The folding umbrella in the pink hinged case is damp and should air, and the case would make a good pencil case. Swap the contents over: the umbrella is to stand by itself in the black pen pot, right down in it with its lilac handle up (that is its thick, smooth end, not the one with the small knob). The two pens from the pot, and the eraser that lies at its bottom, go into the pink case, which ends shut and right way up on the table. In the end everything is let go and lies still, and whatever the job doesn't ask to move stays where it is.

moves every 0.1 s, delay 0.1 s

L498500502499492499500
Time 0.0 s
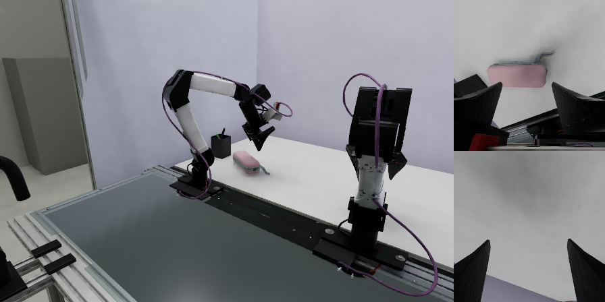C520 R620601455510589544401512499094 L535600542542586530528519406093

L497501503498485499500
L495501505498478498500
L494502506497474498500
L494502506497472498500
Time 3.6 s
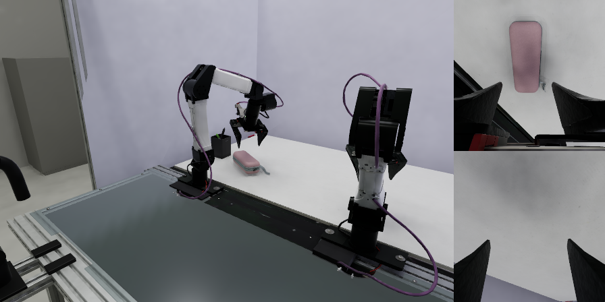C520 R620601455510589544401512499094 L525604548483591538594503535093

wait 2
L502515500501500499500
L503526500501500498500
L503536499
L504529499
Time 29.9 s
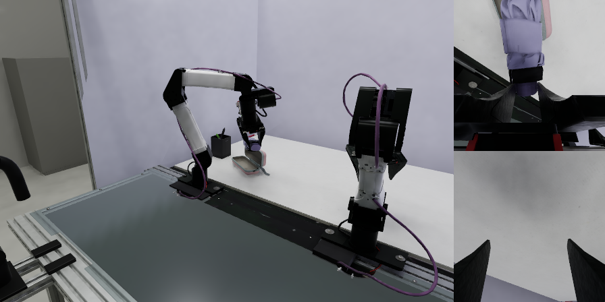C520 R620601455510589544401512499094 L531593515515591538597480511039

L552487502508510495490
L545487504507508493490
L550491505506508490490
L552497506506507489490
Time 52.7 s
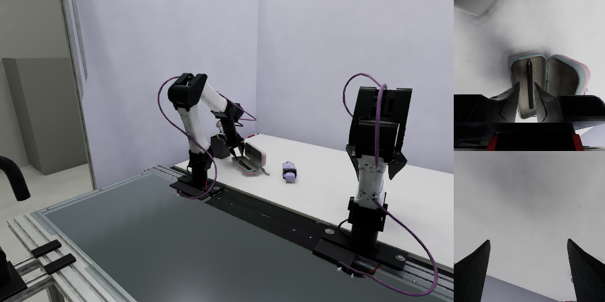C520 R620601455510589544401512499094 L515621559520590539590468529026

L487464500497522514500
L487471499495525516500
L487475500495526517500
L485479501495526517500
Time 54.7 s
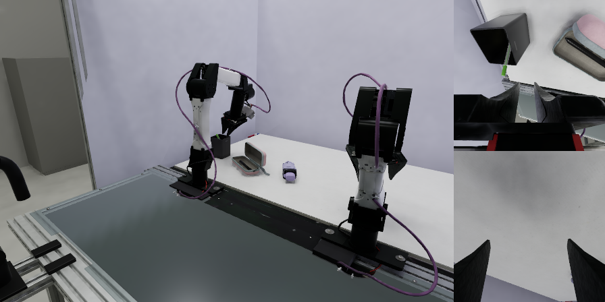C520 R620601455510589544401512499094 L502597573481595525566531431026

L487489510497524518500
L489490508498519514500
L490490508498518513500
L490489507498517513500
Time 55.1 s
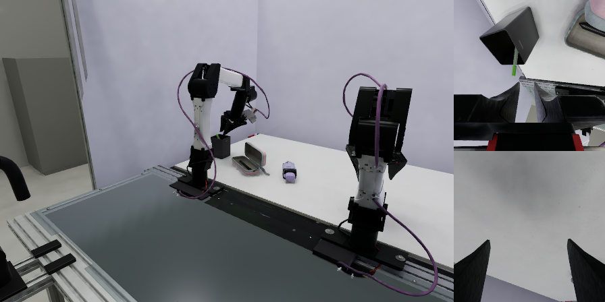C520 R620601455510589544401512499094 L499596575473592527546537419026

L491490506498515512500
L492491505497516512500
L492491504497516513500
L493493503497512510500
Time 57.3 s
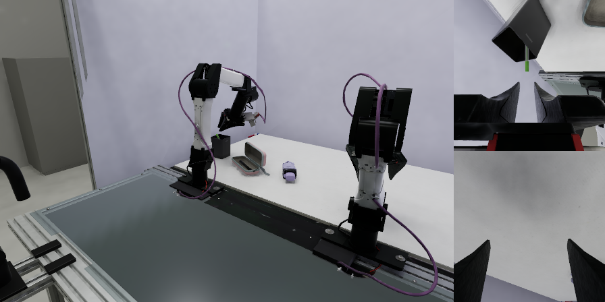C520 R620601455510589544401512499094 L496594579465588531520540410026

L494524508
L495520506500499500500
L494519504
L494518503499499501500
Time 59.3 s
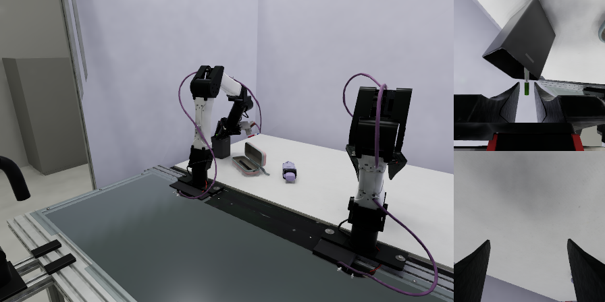C520 R620601455510589544401512499094 L492605583464588530521539410026

hold
L500500499499500500475
L500500499499499500475
L500500499499499500484
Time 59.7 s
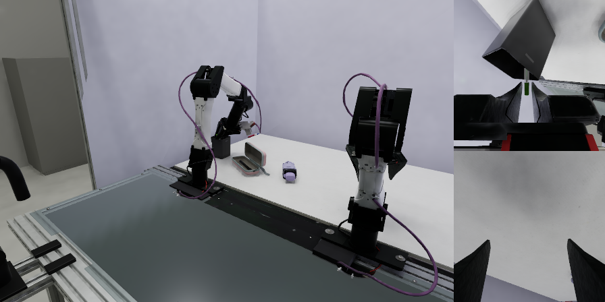C520 R620601455510589544401512499094 L492605583464588530521539410012

L500500499499500500494
L500500499499500500494
L500500499499500500494
L495486491496500502494
L490471484493500504494
L488449480493500504494
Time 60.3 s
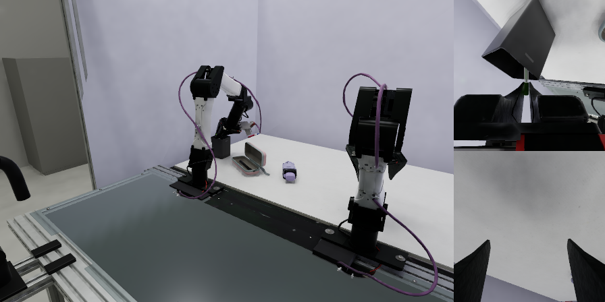C520 R620601455510589544401512499094 L492604582463588528521538410007

L487431480495500503494
L490421482499499500494
L491416483502498498494
L497434484507492493494
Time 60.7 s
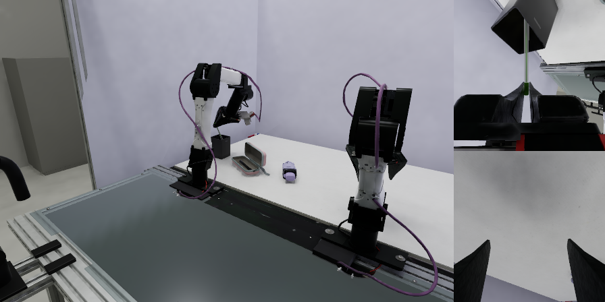C520 R620601455510589544401512499094 L491588580461588525520535408007

L503454484510487489494
L509480481510482486494
L515492481511480483494
L520498481513478481494
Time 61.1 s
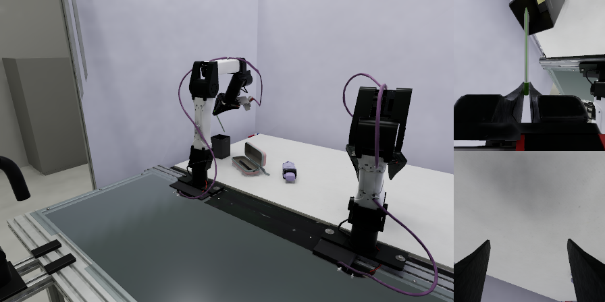C520 R620601455510589544401512499094 L491576578463589527532540414007

L523500480515477480494
L524505478515476479494
L525508480515476479494
L526510481516475478494
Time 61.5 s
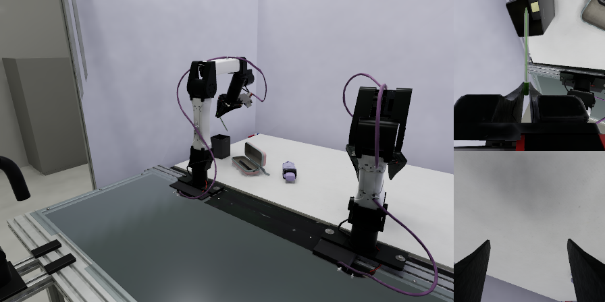C520 R620601455510589544401512499094 L494577572469590529553542426007

L528511483516475477494
L528512483516475477494
L529512484516475477494
L529514484516475477494
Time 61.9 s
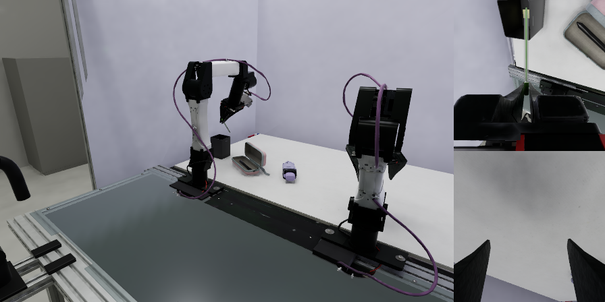C520 R620601455510589544401512499094 L499582566474591533573541445007

L530515485517475476494
L529515485517474476494
L529514486517474476494
L529514488517473477494
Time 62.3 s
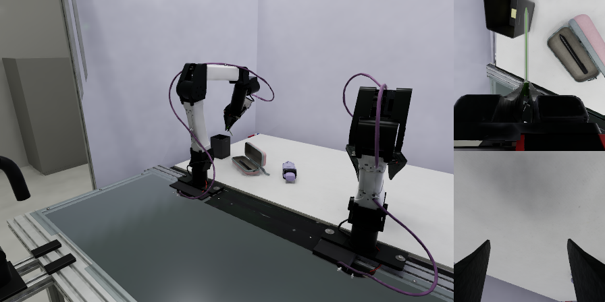C520 R620601455510589544401512499094 L504589558481590538588533466007

L528515489517473478494
L527515489517473478494
L526515489518473477494
L525514489518472477494
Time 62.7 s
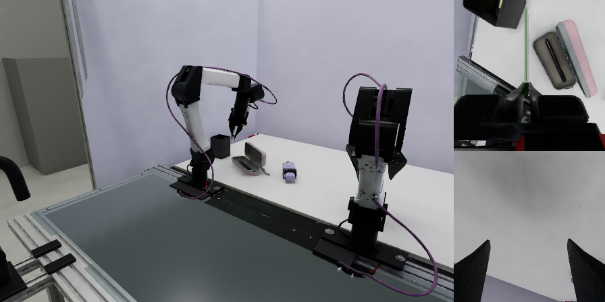C520 R620601455510589544401512499094 L510596551485589544597523488007

L525513490518472477494
L525513490517473478494
L524513490516474478494
L522513490515476479494
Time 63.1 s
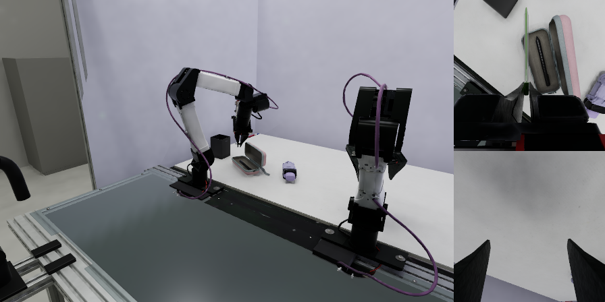C520 R620601455510589544401512499094 L515602546487585550599510508007

L520511491515477480494
L515505497512482484494
L514505497511484486494
L512505498510485488494
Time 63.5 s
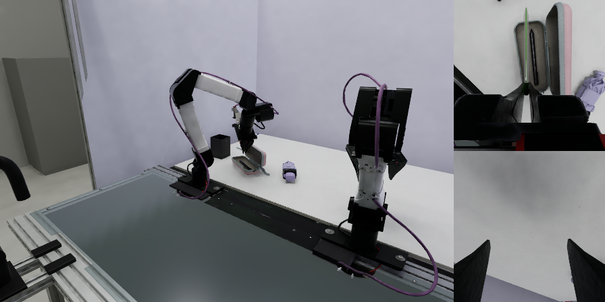C520 R620601455510589544401512499094 L520608540489582557596494527007

L510508496510487489494
L508505497508491491494
L506503499507492492494
L506501500507493494494
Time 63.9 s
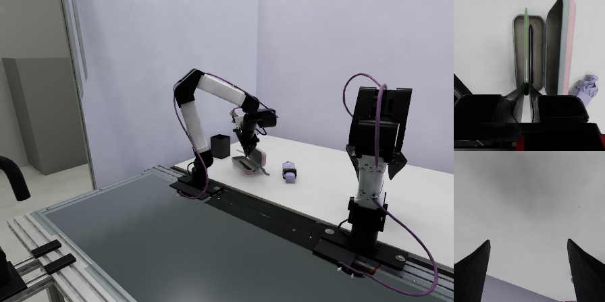C520 R620601455510589544401512499094 L522611537489579560592486536007

L506502499507494495494
L506504497506495496494
L505503498506495495494
L504503498506496495494
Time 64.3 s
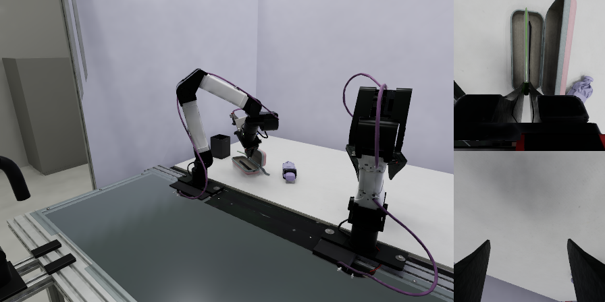C520 R620601455510589544401512499094 L524612536489578561590481540007

L502501500506497496494
L502499501505498497494
L501498503505499498494
L501497503504499499494
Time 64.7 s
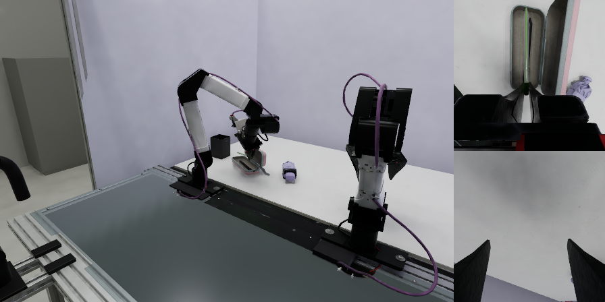C520 R620601455510589544401512499094 L525614535489578562588479542007

L501497503504500499494
L501497502504500499494
L501497502504501499494
L500498502
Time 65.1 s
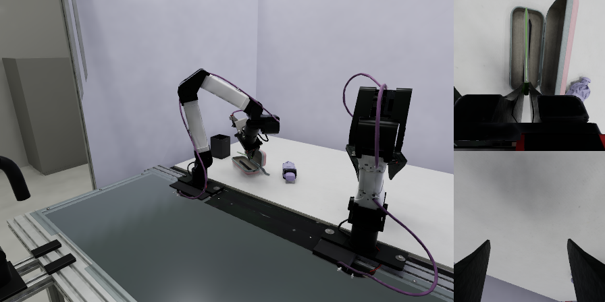C520 R620601455510589544401512499094 L525613535489576564588478542007

L499499501
L499499501
hold
hold
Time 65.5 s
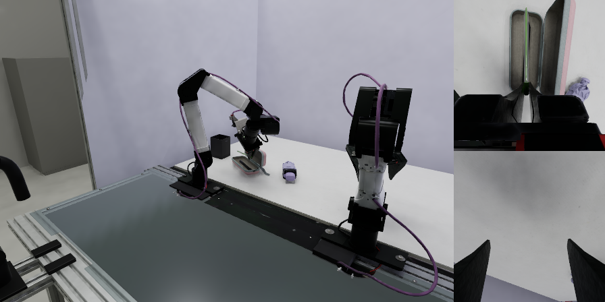C520 R620601455510589544401512499094 L525613535489575565588477542007

hold
hold
hold
hold
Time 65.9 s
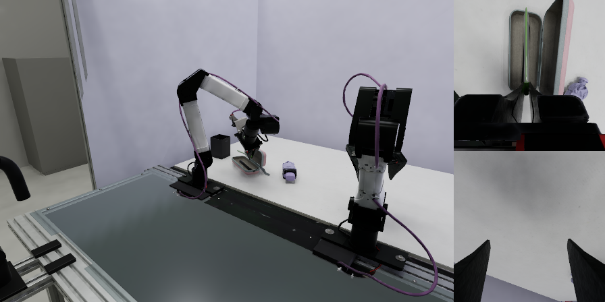C520 R620601455510589544401512499094 L525613536490575566588476541007

hold
L502509498499500499494
L503516498499501498494
L504521497
L506515497
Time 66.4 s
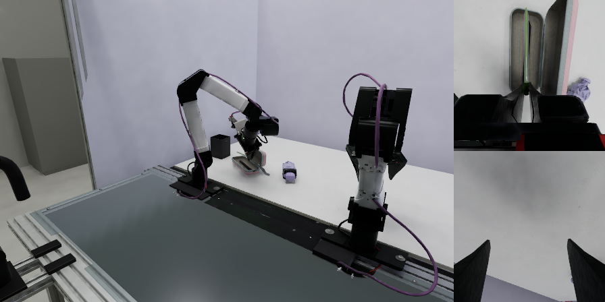C520 R620601455510589544401512499094 L525615535490575566588476541007

L507513498
L505513498
L502515499
L501515498499500502494
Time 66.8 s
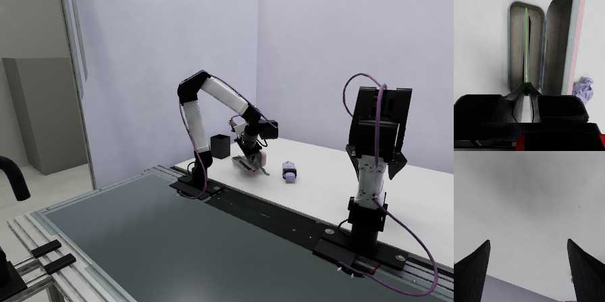C520 R620601455510589544401512499094 L526619535492575566587474541007

L502513499
L501513499
L500513499
L500510499
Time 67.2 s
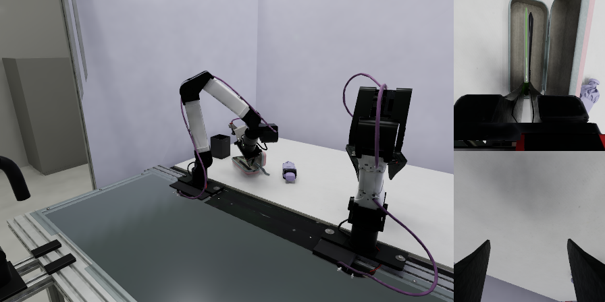C520 R620601455510589544401512499094 L525622535491575566588474541007

L501507499
L502504499
L501504499
L500504499
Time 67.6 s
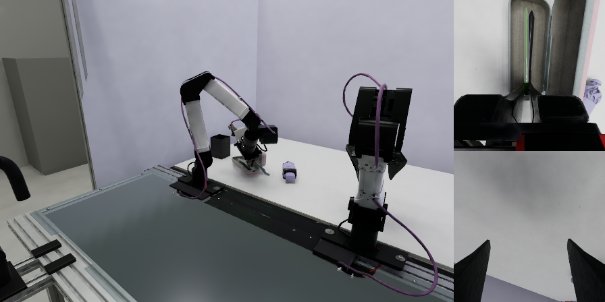C520 R620601455510589544401512499094 L526623535492575566588474541007

L500504499
L500503499
L500502499
hold
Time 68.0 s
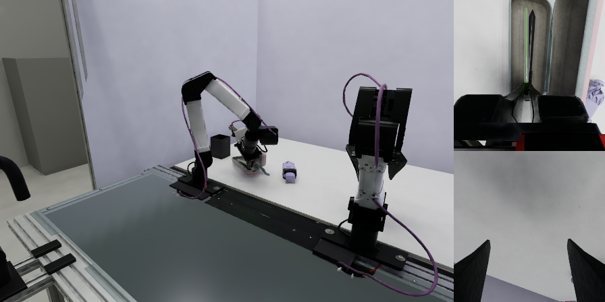C520 R620601455510589544401512499094 L525624535491575566588475541007

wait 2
L501500499499500501516
L501500499499500501516
L501500499499500500514
L502498499
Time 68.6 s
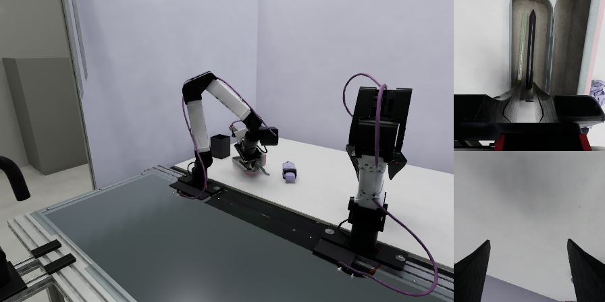C520 R620601455510589544401512499094 L525624535490575566588476541021

L502498499
L502498499
L502498500
L493484499500501503500
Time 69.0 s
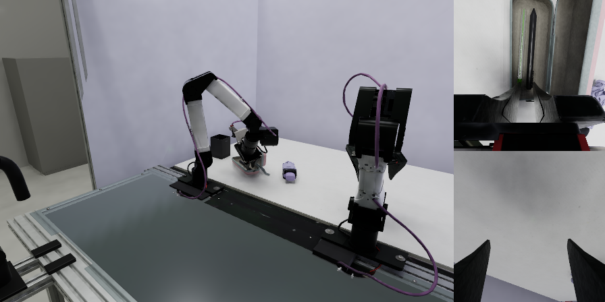C520 R620601455510589544401512499094 L525625535490575565588477541022

L484470498500501506500
L483457502503506506500
L484453506506510506500
L482458514510516507500
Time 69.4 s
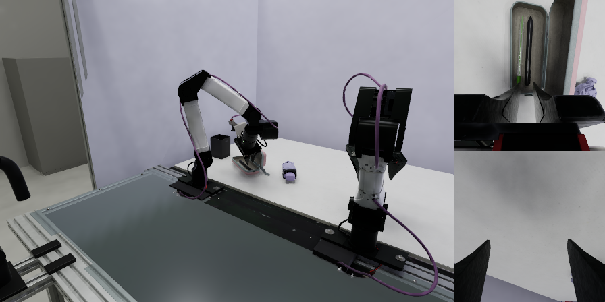C520 R620601455510589544401512499094 L524616535491575565589476540022

L482463522515519509500
L481469527516519509500
L480475529517518508500
L480483528516517509500
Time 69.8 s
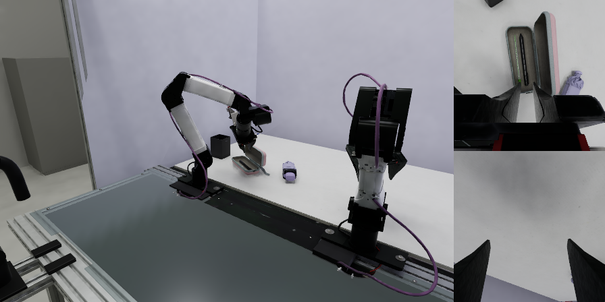C520 R620601455510589544401512499094 L521604539502570572594474523022

L483487527515516508500
L486488527514516507500
L488490526514515507500
L491492524513517506500
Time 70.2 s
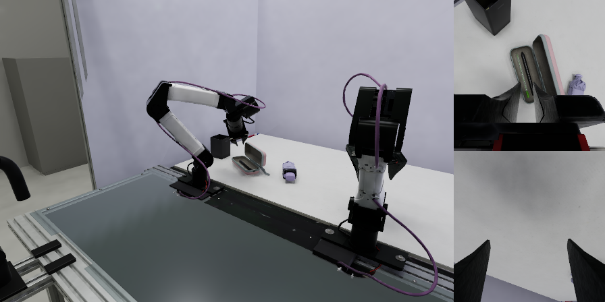C520 R620601455510589544401512499094 L515600545509562578596475509022

L494494521512518505500
L496495522512520504500
L498495522512521503500
L500494523514522503500
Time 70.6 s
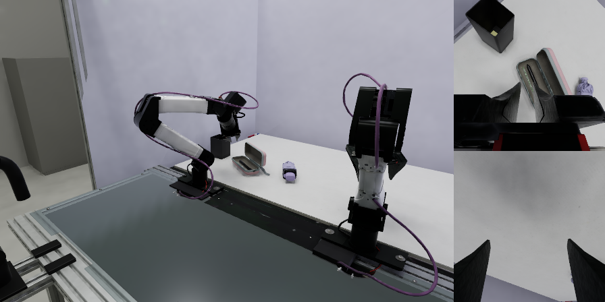C520 R620601455510589544401512499094 L508597552517554583597478494022

L501493523515524502500
L501494523515523502500
L501492523516523501500
L503490523517523500500
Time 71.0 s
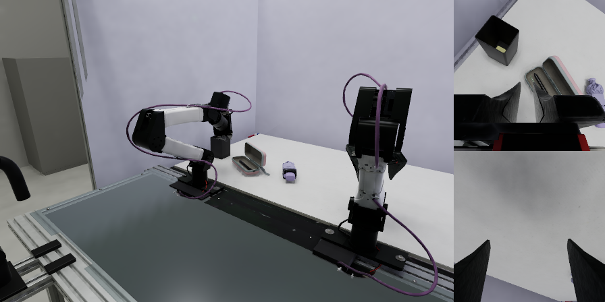C520 R620601455510589544401512499094 L502597559525547584596481482022

L504489523518523500500
L503488524519523500500
L502486524521523501500
L499488525521522502500
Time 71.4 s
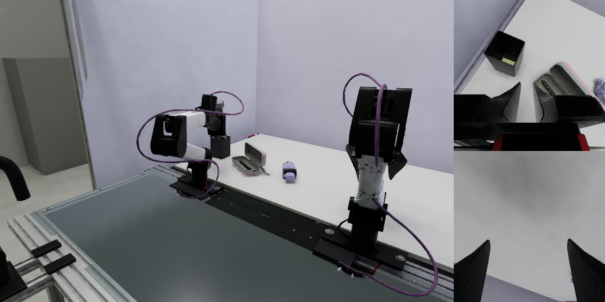C520 R620601455510589544401512499094 L497598566534540585594484470022

L496491526521522503500
L494493525520521504500
L493494523519519504500
L496494518518517504500
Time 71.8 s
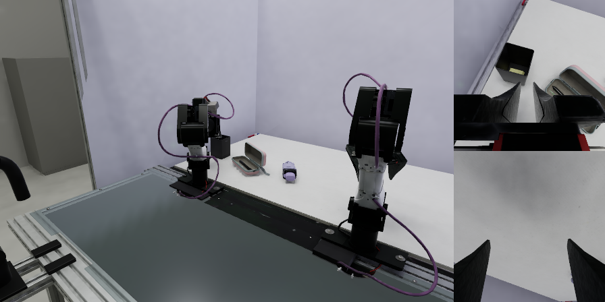C520 R620601455510589544401512499094 L491600574542533584590487459022

L498493514517516503500
L499494511515513503500
L499494509514511503500
L500495507512510502500
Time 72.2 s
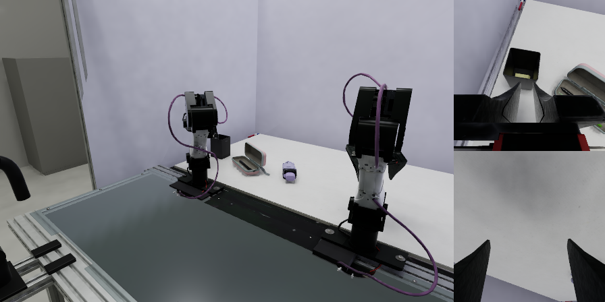C520 R620601455510589544401512499094 L489601578550529582586491451022

L499497505510508502500
L498499505509507502500
L498499504509507502500
L498500504508506502500
